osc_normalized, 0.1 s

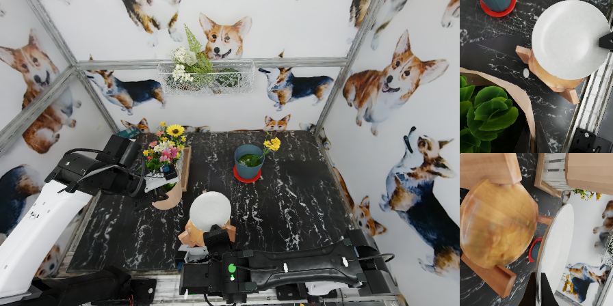R 136 -7 192, 80 20 -56, 54 18 82, 5. L 215 145 266, 18 -47 -87, -94 -33 -1, 5. Camera -60 -50 794, 64 -1 -77, -2 -100 0

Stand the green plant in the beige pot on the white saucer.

[0.000, 0.000, 0.000, -0.001, 0.004, 0.004, 1.00, 0.002, -0.002, 0.000, 0.000, 0.000, 0.000, 1.00]
